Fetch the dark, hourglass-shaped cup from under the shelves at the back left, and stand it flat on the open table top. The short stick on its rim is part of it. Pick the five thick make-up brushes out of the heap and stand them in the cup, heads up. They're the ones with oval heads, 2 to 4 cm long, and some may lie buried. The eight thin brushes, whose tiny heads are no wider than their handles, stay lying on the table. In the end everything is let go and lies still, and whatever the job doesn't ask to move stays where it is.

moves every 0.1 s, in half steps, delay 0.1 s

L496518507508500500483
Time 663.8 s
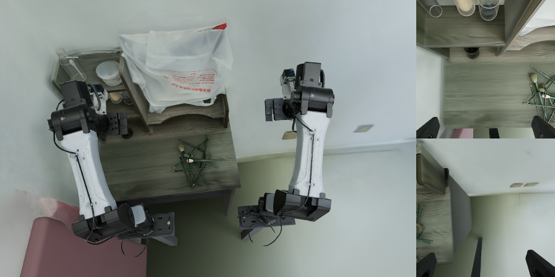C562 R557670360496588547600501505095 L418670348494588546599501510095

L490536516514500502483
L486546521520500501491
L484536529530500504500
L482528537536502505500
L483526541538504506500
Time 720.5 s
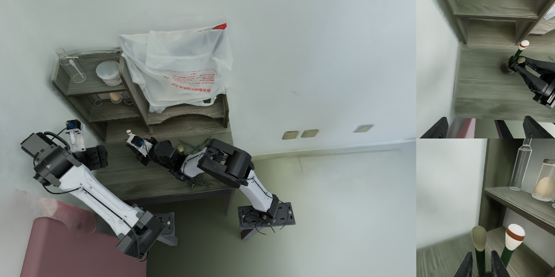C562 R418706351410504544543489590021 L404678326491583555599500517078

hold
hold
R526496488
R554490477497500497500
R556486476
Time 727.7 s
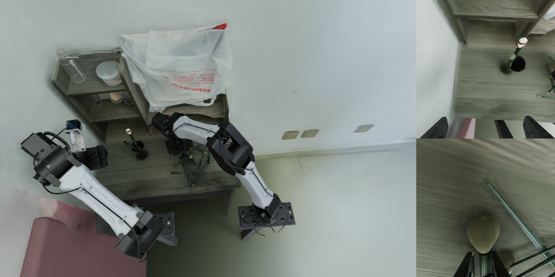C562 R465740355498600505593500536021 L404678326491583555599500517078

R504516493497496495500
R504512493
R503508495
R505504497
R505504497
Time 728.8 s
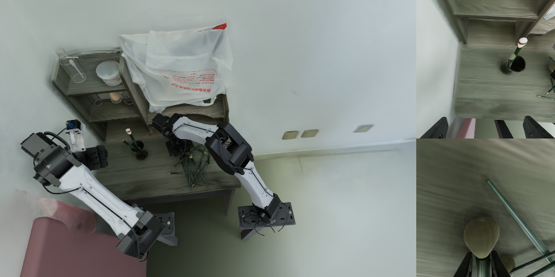C562 R466742355500600504593499537021 L404678326491583555599500517078

R500500500500500500494
R500500500500500500494
R500500500500500500489
R500500500500500500491
R500500500500500500492
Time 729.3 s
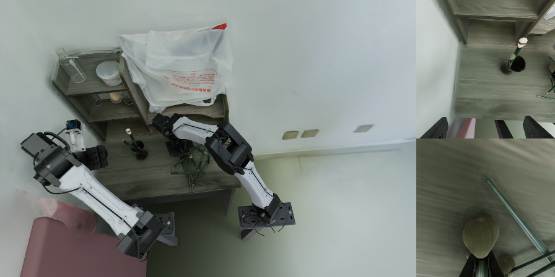C562 R466742355500600504593499537013 L404678326491583555599500517078

R500500500500500500495
R500500500500500500495
R497480505511500505504
R494462509524500511500
R481442516537500516500
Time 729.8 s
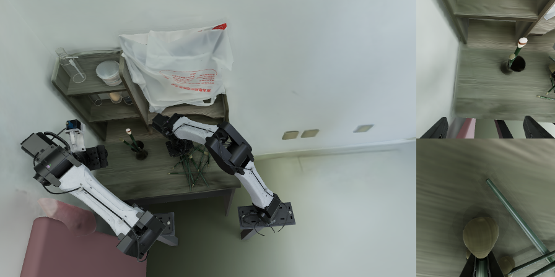C562 R466742355499600504593499537013 L404678326491583555599500517078

R468422527547500519500
R435418549546500523500
R417424565539502523500
R429438558528504518500
R426440559523506516500
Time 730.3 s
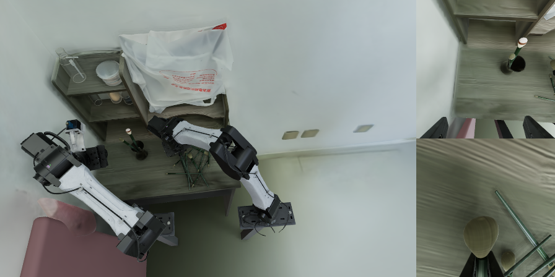C562 R461735358493597522592497540013 L404678326491583555599500517078

R431446550514506508500
R439426535519498513500
R454404519523490521500
R471402501528480526500
R469390498532474535500
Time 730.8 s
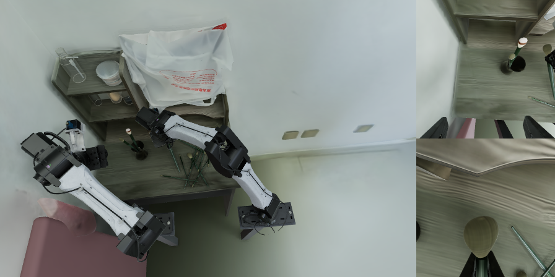C562 R450728365487594530591499541013 L404678326491583555599500517078

R460380502538470545500
R448378507539468550500
R441382505538466552500
R437384502538464553500
R438382500538462553500
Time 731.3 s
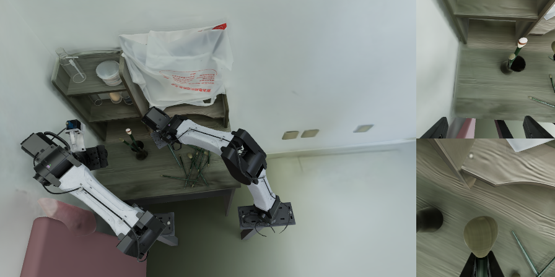C562 R449717363467586540582506556013 L404678326491583555599500517078

R438374498539462556500
R438368500539462556500
R442364499540462558500
R442362499540462558500
R447362496540462558500
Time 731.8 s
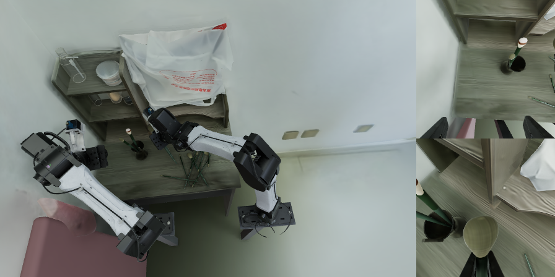C562 R443708361442570542567512574013 L404678326491583555599500517078

R451358499540462558500
R453354496540462558500
R456352493540462558500
R459350489542462559500
R462348486542460559500
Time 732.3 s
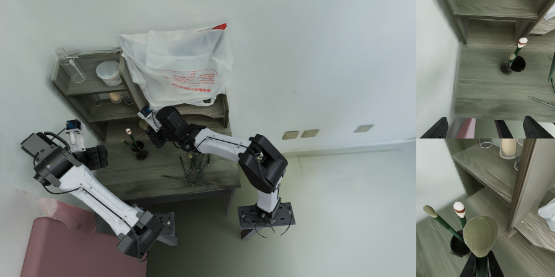C562 R436698360421549536547513587013 L404678326491583555599500517078

R465348484542460559500
R467346483542460559500
R470354480542460559500
R478384482533470546500
R488414484524480533500
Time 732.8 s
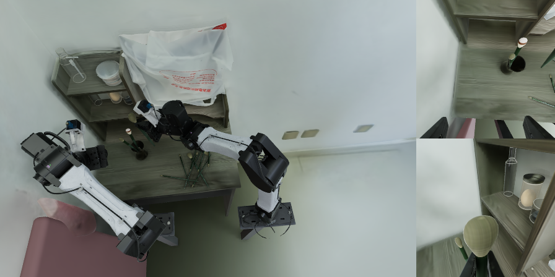C562 R430682359405521524526506596013 L404678326491583555599500517078

R493438488517486523500
R498448493514492518500
R499454496512494516500
R499458498511496513500
R501464498509496513500
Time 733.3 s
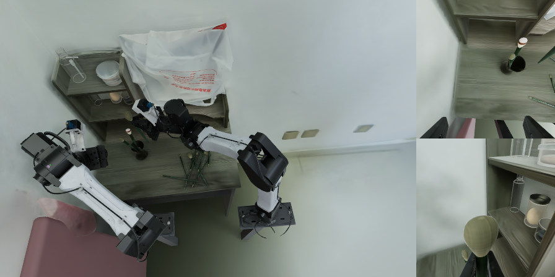C562 R429677358403513519520503598013 L404678326491583555599500517078

R500470500508498510500
R500478500504498507500
R500486500
R500492500
R500496500
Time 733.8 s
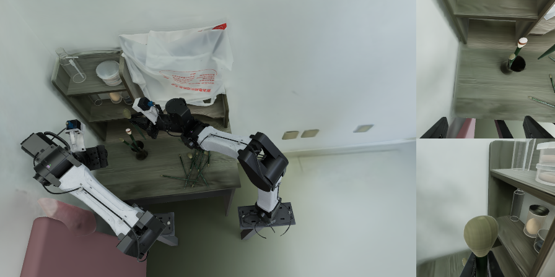C562 R429674357402507518518500598013 L404678326491583555599500517078

R500496500
R502496501
R500496500
hold
R500496500
R500496500
R500496500
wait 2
R472494495502502507500
R443492489507504512500
R440496490507504514500
R444534485502502507500
R459564491
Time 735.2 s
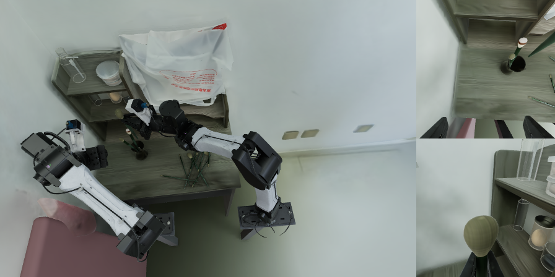C562 R422672356402502517517498598013 L404678326491583555599500517078

R473554499
R479566501499502498500
R488570499
R490574497497502495500
R493580496496502491500
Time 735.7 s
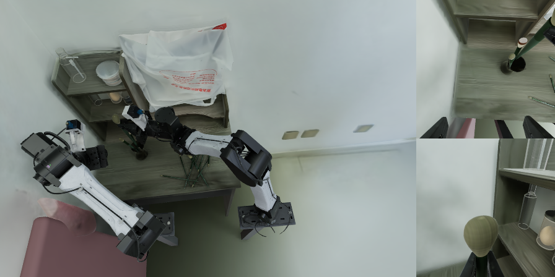C562 R418680356402502518518498598013 L404678326491583555599500517078

R493574496496502491500
R493564494498502493500
R493560494500500494500
R496558493498500493500
R495556495498502493500
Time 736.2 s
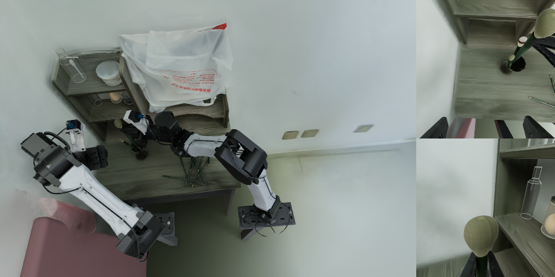C562 R417687356402504518518499598013 L404678326491583555599500517078

R498556493498502491500
R498556493498502491500
R499552496498502491500
R499544498500500494500
R499540496500500494500
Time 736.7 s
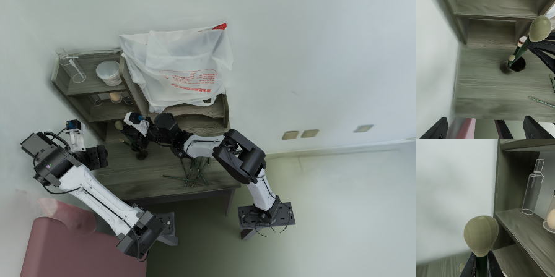C562 R417689356402506518518500598013 L404678326491583555599500517078

R499540496
R499538496
R499538496
R499538496
R499536496
R499524496
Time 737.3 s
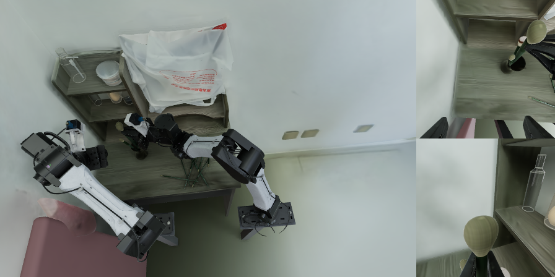C562 R417692356402507518518500598013 L404678326491583555599500517078

R499508498
R499496498
R501494498
R500496500
hold
